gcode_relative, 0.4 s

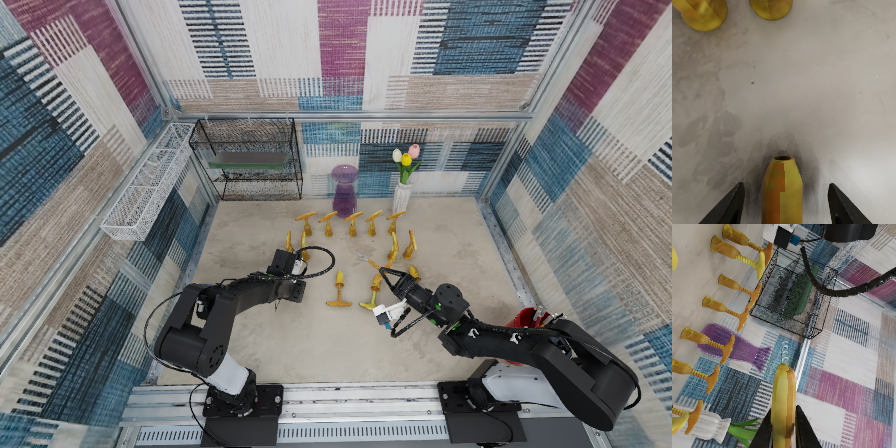R 274 -72 193, 71 71 -2, -27 31 91, 12. L 313 201 22, 41 -13 -90, -30 -95 1, 54. Camera -113 60 883, 63 0 -78, -1 -100 -1

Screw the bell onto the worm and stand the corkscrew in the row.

T1 G91 G1 X0.0 Y0.0 Z0.0 A0.0 B0.0 C0.0 S0.0
T2 G91 G1 X-1.8 Y0.5 Z-5.5 A0.5 B0.4 C-0.2 S0.0
